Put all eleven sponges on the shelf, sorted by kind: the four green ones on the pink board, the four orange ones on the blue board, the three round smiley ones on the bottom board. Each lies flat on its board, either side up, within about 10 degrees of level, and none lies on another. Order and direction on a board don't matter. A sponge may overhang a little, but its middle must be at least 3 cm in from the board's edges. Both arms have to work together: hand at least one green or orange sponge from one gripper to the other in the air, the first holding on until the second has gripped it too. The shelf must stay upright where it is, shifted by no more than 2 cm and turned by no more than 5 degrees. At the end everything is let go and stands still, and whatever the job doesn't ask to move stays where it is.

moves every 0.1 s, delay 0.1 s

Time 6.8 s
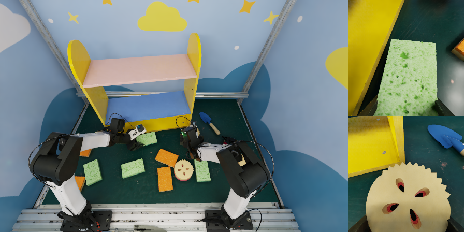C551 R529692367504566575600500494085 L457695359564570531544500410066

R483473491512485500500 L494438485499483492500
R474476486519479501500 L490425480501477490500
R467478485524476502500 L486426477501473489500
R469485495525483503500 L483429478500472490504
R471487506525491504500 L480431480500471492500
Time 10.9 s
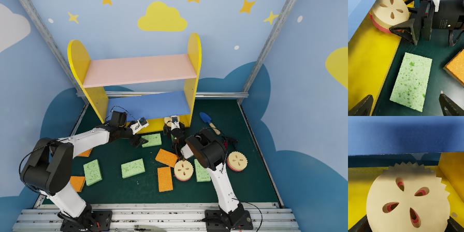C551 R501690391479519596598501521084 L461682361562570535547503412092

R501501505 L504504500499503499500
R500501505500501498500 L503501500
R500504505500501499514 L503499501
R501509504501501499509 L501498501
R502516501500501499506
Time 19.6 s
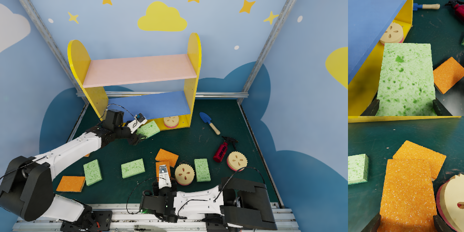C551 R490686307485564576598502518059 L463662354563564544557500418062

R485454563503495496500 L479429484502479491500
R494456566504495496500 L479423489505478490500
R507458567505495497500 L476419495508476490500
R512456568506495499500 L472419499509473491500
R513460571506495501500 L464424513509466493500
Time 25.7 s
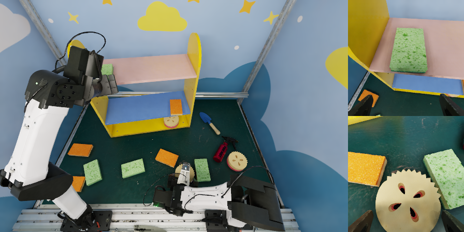C551 R516690307515566574598500480092 L431592362478556580596498528092

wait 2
R499506501500500501500
R497512501500500503500
R498517501
R497518501
R497515500500500501500
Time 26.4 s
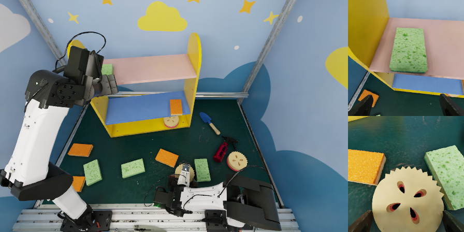C551 R516693307514566574598501481092 L431592362478556580596498528092

R498511500
R499507500500500500494
R500504500499500500494
R500503500499500500487
R500503499499500500487
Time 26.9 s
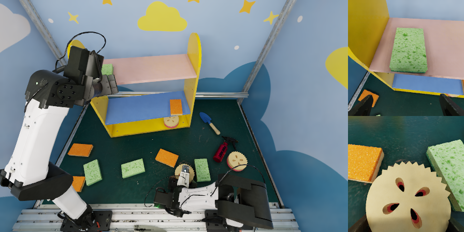C551 R516697308514565574598500481086 L431592362478556580596498528092

R500503499499500500487
R501503499499500500494
R503498499499500499494
R504493498499500498494
R502487499499500499504
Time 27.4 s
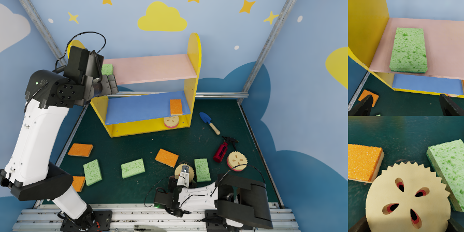C551 R516697308514565574598500481085 L431592362478556580596498528092

R499481500499500501500
R497483500
R496487500
R498493499
R498494499
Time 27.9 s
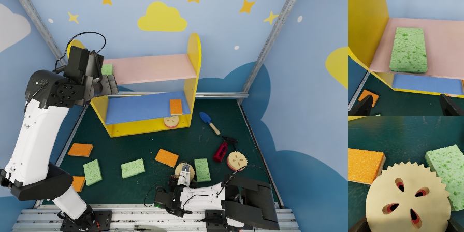C551 R516693308514565574598500481085 L431592362478556580596498528092

R497495500
R497494500
R497495500
R497497499
hold
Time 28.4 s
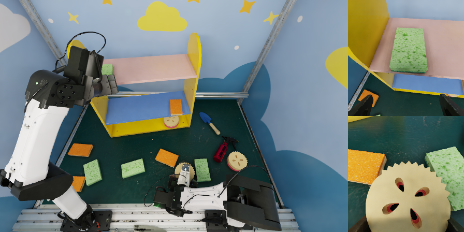C551 R516692308514565574598500481085 L431592362478556580596498528092

hold
hold
hold
R500492501499499499500 L507510495496506498500
R501483503499498497500 L515520490492513496500
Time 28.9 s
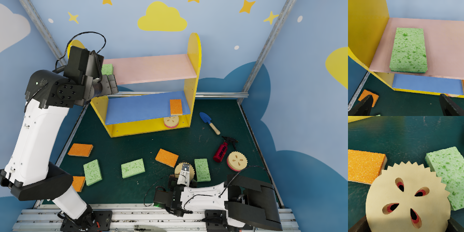C551 R516692307514566574598500481085 L431593362478556580596498528092

R491473515499493498500 L523536481488524496500
R483469527500489499500 L527539473489532494500
R467469548503480500500 L527540467496540495500
R451469563506470500500 L526538469504545496500
R438477572512467502500 L525541470513550497500
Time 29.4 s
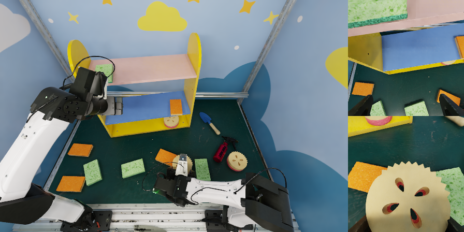C551 R512682317508566574600499491085 L437615351501573568600500499092

R429481574517467504500 L526540473519554496500
R425486574523475506500 L525543471523556494500
R427486575528484509500 L525542469525557492500
R429483575532491512500 L524544465526557491500
R432481573535495515500 L523544461527557490500
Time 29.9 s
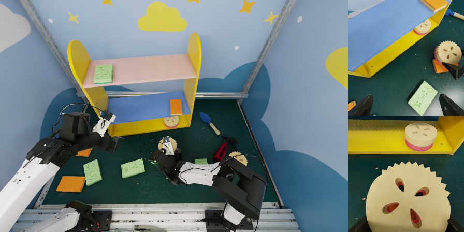C551 R493685343488556582598494518085 L438644335541569560584497446092

R437481572534497514500 L520546461527555489500
R443482571533499513500 L517548461527553488500
R456482563526500511500 L513550469523545489500
R467484554520500510500 L511553476519537491500
R480486548512500508500 L510543482511524492500
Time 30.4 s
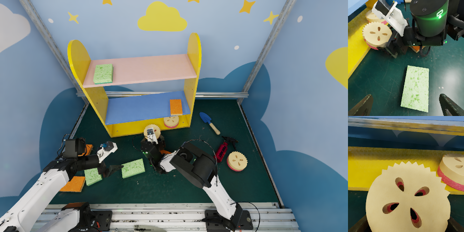C551 R471691368481530593597494522085 L439673321574557537545499411092

R485491547507499506500 L508534487505513493500
R489496539505499506500 L506513493505507494500
R492502530504499505500 L505502497505504494500
R494500516504498505500 L505494497505503494500
R494493507504498505500 L505494495503502494500
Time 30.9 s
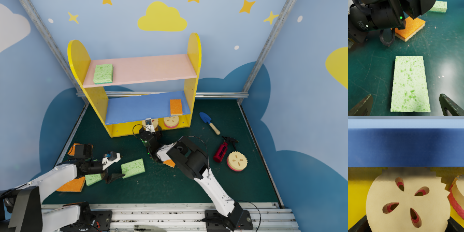C551 R467689384482523596598496519085 L440686318579555528533500406092

R495494504504498505514 L505495493501502494500
R495497504505498506509 L505495492500502494500
R495503503505499506506 L505495493501502494500
R495509502505499506500 L504495495501502496500
R496506501505499506500 L503496497500501497500
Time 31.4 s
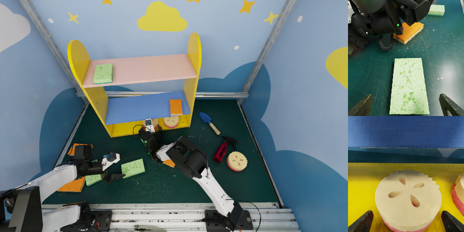C551 R467692385482524596598496519091 L441685317581552527532500405092

R496499500505499506500 L501497499
R499491490505500507500
R502487481506500507500
R506483470505501507500
R507479462503501505500
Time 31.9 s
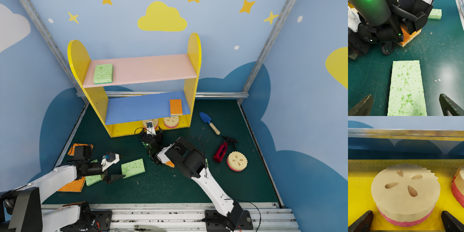C551 R468694382482522596598497519092 L441684317583550527531500405092

R506477461497500503500
R506473465493501503500
R509466465488502502500
R512466462483503501500
R511468461481503500500
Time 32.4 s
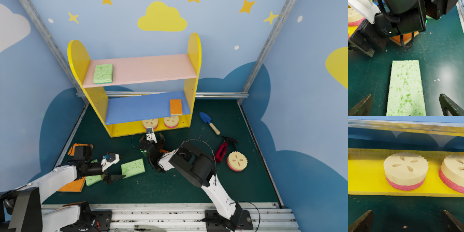C551 R471689367483534593598494520092 L441684316583550527531499405092

R510471463482502500500
R505478474487501502500
R497478484492500504500
R493483493497500506500
R492487497499500506500
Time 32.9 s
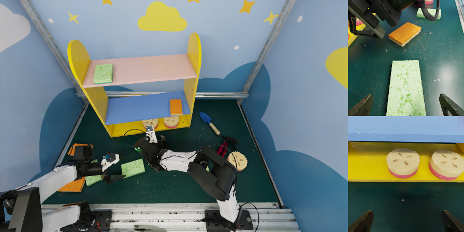C551 R474679356486549586598495519092 L441684316583550527531499405092

R493488499501500507500
R492486500502499508500
R491484501502499508500
R491484501502499508500
R492485502503500508500
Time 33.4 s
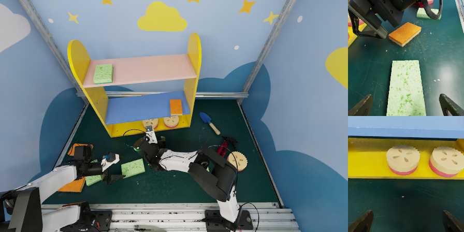C551 R474679355486552584598495520092 L441684317583550527531499405092

R493487502503500506500
R494491502502500505500
R496494502501500503500
R497496502
R499497501
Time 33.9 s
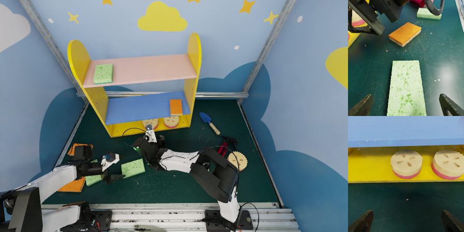C551 R472676355483549585598500520092 L441684317583550527531500405092

hold
hold
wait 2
L502506507503499501500
L503512514506498501500
L506526515507498501500
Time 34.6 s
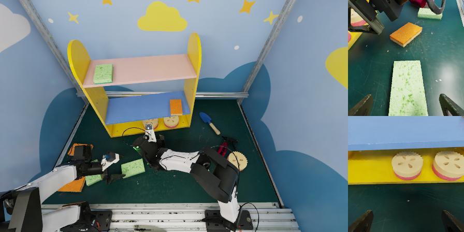C551 R472675356483549585598501519092 L441684318582549528532502405092

L509540512506499500500
L508541504502500500500
L506533501502500500500
L504518500502500500500
L504511496499500500500
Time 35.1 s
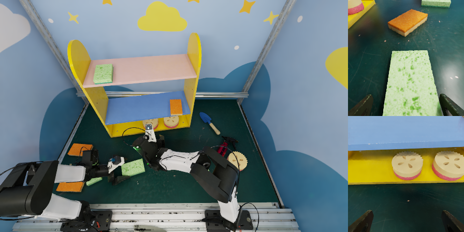C551 R472675356483549585598501519092 L443698319582549529532501405092

L503506495
L503505493
L502505493498501500494
L502506493498501500494
L503506493498501500487
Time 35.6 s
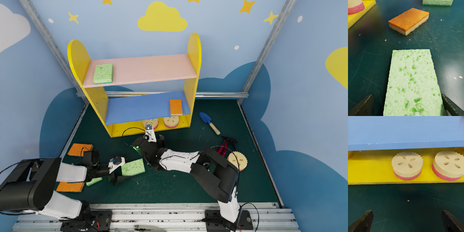C551 R472675356483549585598501520092 L443698320582549530533502406088

L503506493497501500487
L502505493498501500487
L501504495498500500487
L501499495497500500487
L501495494496500500487
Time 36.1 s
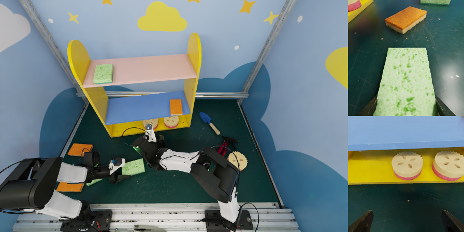C551 R472675356483549585598501520092 L444700318582550528532501405065

L500487498498500500488
L500481502501500500489
L500483503501500500494
L500489503501500500494
L500495501499500500494
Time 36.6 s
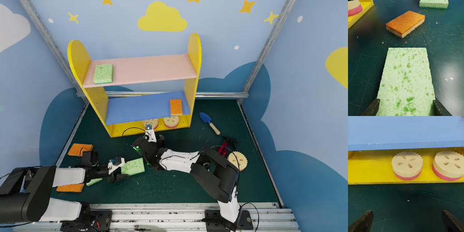C551 R472675356483549585598501519092 L444696318582550528532501405061

L500496502499500500504
L500495503
L500495503
L500495504
L500496502
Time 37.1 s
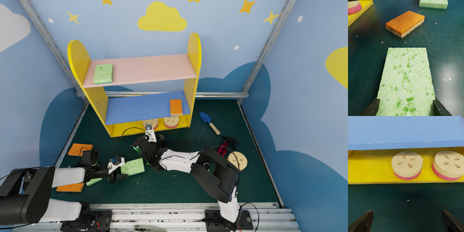C551 R472675356483549585598500519092 L444695318582550527532499405061

L500498501
hold
hold
hold
R507494492501496500500 L501494497498501500500
R513488485501492499500 L502489493495502500500
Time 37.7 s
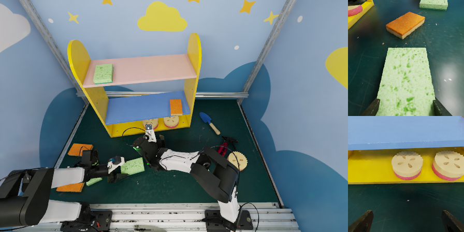C551 R472675355483549585598500520092 L444695318582550527532499405061

R525478467501480499500 L509474491494509500500
R530470455501471500500 L515464488493515500500
R532468440501455500500 L527454493493526500500
R530468434501444500500 L535449495492535500500
R522471434504437502500 L541450503491538499500
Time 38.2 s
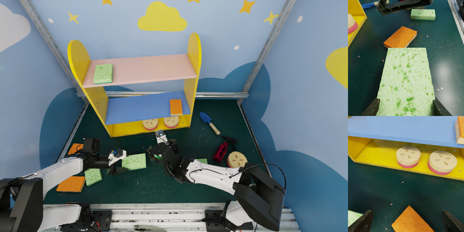C551 R488665339460550577589500546092 L450680321584552513515501401061

R515476433505434504500 L542454507491537498500
R505485445509438507500 L534465509493527496500
R499492455512442510500 L526472512497519495500
R488501471511452511500 L513485501496510495500
R481500483512460514500 L505493495494505496500
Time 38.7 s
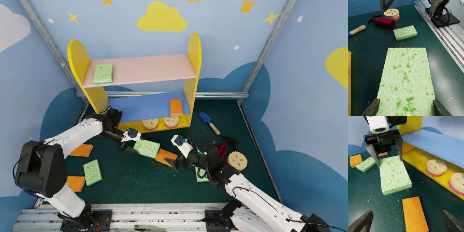C551 R499653326418537544547500588092 L465663333582554482476505403061

R468503500509475512500 L501500490493502497500
R460507512506488509500 L502501492493501497500
R450510516504495506500 L502501494494501497500
R444508518503499505500 L502501495495501497500
R452503517504500504500 L502501496496500497500
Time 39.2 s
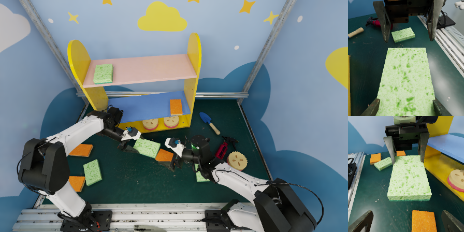C551 R487661326408530524525501597092 L465662332582553479474502404061

R463502514503500503500 L502500498497500498500
R480500508502499503500
R489501504
R494501502
R494502501
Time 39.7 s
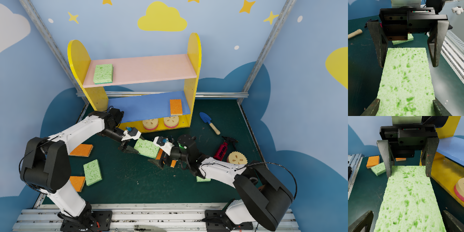C551 R477662329407529524525499597092 L465662331583550477474500404061

R494503501499498501494
R494504501499498501494
R495504501499498501487
R495504500499498501487
R495502500499498501487
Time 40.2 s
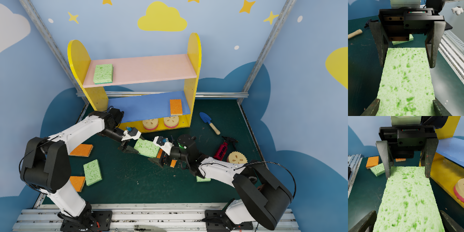C551 R477663330407529524525499597079 L465662331583550477474500404061

R496498499500498501487
R497497499501498501487
R498497499501499501487
R498497499501499501488
R498497499501499501490
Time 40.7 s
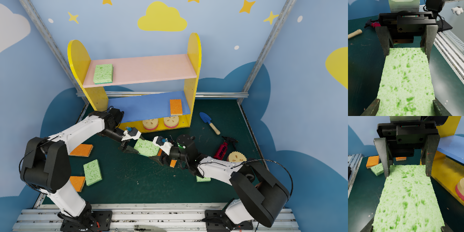C551 R476663330407529523525500597061 L465662331583550477474500404061

R498497499501499501494
R498497499501499501494
R498497499501499501494
R498497499501499501504
R499497499
R499497499
R499497499
R499497499
R499497499
R499498499
R499497499
R499498499
R499498499
R499498499
R499498499 L500500500500500500532
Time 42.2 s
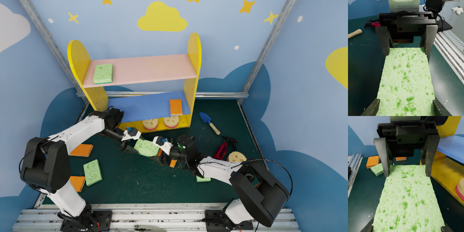C551 R476663330407529523524500597060 L465662331583550477474500404061

R499498499 L499500500500500500532
L499500500501500500519
R506510505497504497500
R508513505496504496500 L488495501500499501500
R507513504496504496500 L478490501499498502500
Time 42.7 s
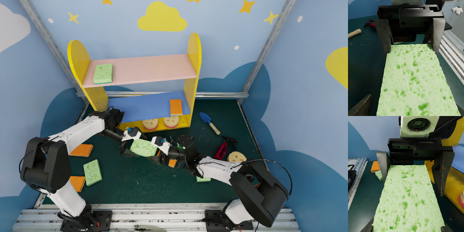C551 R473659328405523520520497598060 L465662331583550477473499404092

R506513503496503496500 L464489508500489504500
R506513503496503496500 L453488515502481507500
R505511502497503496500 L442492519503467512500
R504509501498502497500 L436492520503457515500
R507498507497508499500 L435497518502450517500
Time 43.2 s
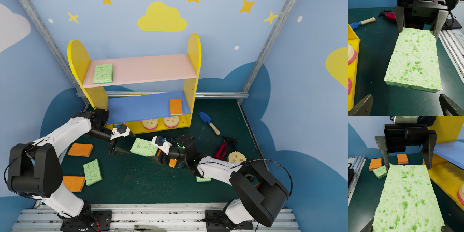C551 R475661329406526522522499597060 L450661334583555495496496400092

R512486514497515500500 L436501520500446517500
R520462523498525502500 L439507518496445516500
R526440530500532504500 L439509517495443516500
R528422533502535505500 L438510515493442515500
R528414535503535504500 L437510512493441514500
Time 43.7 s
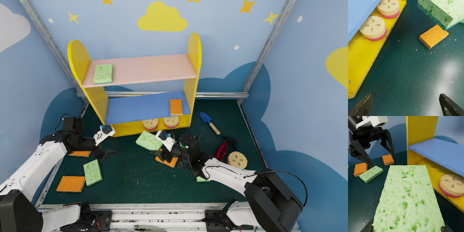C551 R481653335414528543545501589060 L430664334560571537556495418092

R528414533502534503500 L437509511492441513500
R528417528501531501500 L436509509492440512500
R529420528500530500500 L437507508492441510500
R530420529500529500500 L438507505492441509500
R531425539500530501500 L439505505491442507500
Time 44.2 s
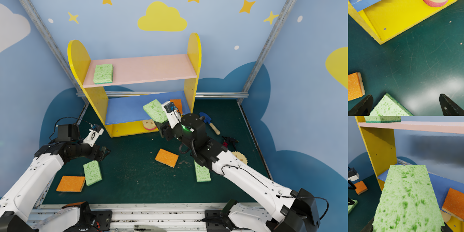C551 R490617348436521574575498566060 L412671334520585549595494471092

R531435550500530501500 L440505503490442506500
R530455565499531500500 L441503504488442503500
R532467574499531500500 L442498504489442502500
R531478578500529501500 L447494508491441500500
R529484578501527502500 L453493508493441500500
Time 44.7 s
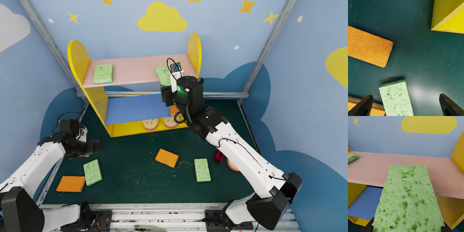C551 R499594373467518593594498534060 L395676335493594533593495536092

R523490565502521503500 L463493510496440500500
R516493552504516503500 L470494510499438501500
R509496532504509503500 L476496510500438503500
R504494519505505504500 L481497510501439504500
R502493509504502503500 L483502511501447504500
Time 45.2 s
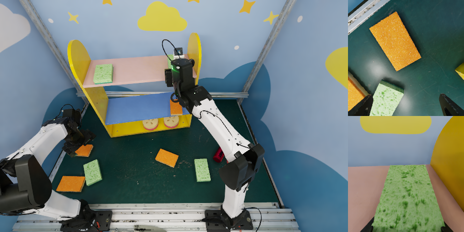C551 R505596396488519597599498512060 L386678341482597515548496588092

R501494507503502502500 L485507511502454505500
R501494506503502502500 L485514507501468505500
R500494505503501502500 L486518505500481506500
R500495504503501502500 L487510504500490506500
R500495504503501502500 L487503503501495507500
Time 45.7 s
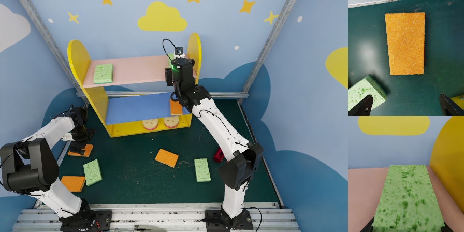C551 R505596397489518598599498511060 L385685345479598504507497600092

R501495504503501502533 L488498501500497507500
R501495504502501501533 L488497499500497507500
R499497504500501500520 L488497498499498507500
R497500504499500499500 L488497498499498507500
R497492502 L490497498499498506500
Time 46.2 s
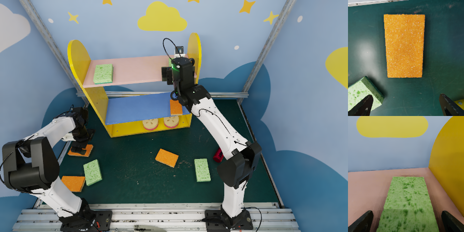C551 R505595399490516598599500510092 L384685345478597504505497600092

R499484498499500499500 L493498499500499504500
R501482495500500500500 L495499500
R503485491 L498499500
R503493491
R502494492
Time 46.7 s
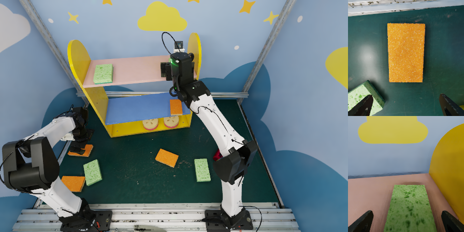C551 R504591401490516598600500510092 L382685345473596504504497600092

R502492492
R502491493
R502491493
R501491493
R503489483
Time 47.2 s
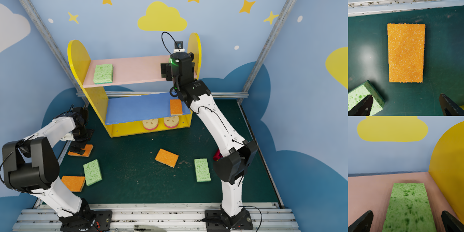C551 R505591400491517598600499510092 L381685345473596504504497600092

R505485472502501501500
R507484456501500501500
R507480444
R501491436499494502500
R497507435495489502500
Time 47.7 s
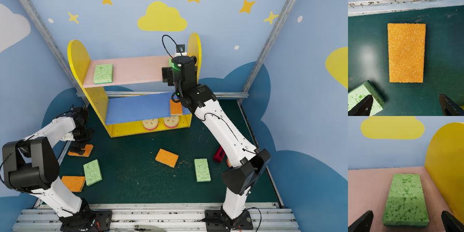C551 R507590388490519598599498510092 L381685345473596504504497600092

R493533438490482501500
R487552442487476500500
R484568448485473498500
R480572452486471497500
R480572458487471497500
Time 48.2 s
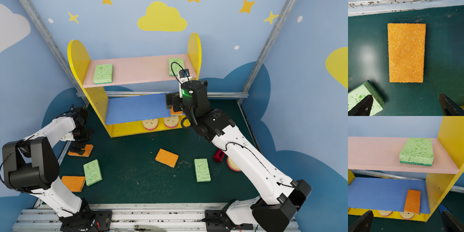C551 R507606364472534590595499531092 L382685345473596504504497600092

R481571461489471496500
R481569463492469496500
R483568464494468495500
R484567464496466495500
R483565463498463496500
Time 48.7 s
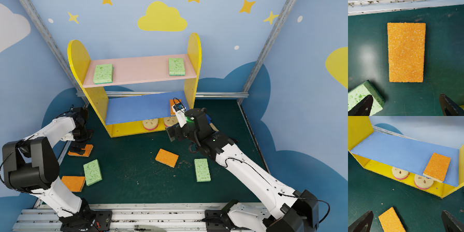C551 R504639349450555567580500559092 L382685345473596504504497600092

R482566460501459497500
R482568459503455498500
R484566464504458499500
R486566471505463500500
R491555479502476501500
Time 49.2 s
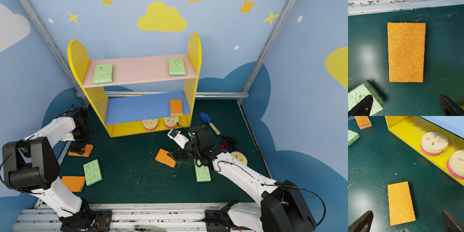C551 R502670336432563538549500587092 L382685345474596504504497600092

R495543485500487501500
R495520491501493503500
R496508494502495503500
R496503493501495503500
R497505492499495502500
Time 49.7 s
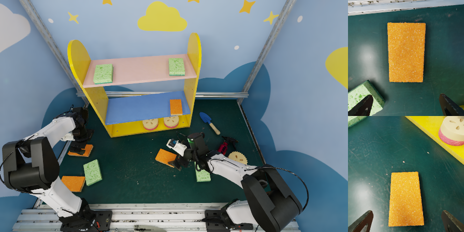C551 R501682334429564530538499592092 L382685345474596504504497600092

R498506490498496502500
R498507490498496502500
R499507491498497501500
R499505494498497501500
R499502497
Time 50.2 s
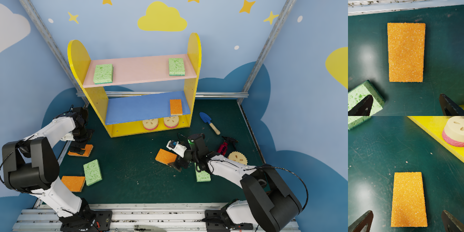C551 R500683332427563528536500593092 L382685345473596504504497600092

hold
hold
hold
hold
R499506506502501500500 L490506504501503501500
R496512512504502501500 L480512508502505501500
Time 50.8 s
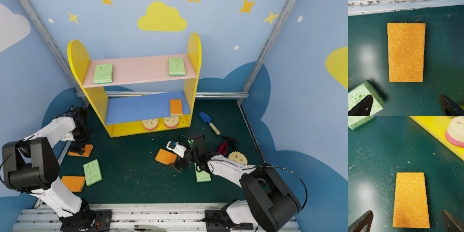C551 R500683332426562526534501594092 L382685345473596504505497600092

R494524514504502502500 L478526510503504501500
R494532514505502502500 L479539511503502501500
R495530510504502501500 L489545506500501500500
R496524507503502501500 L495546503
R497510506503502501500 L497531501498500499500
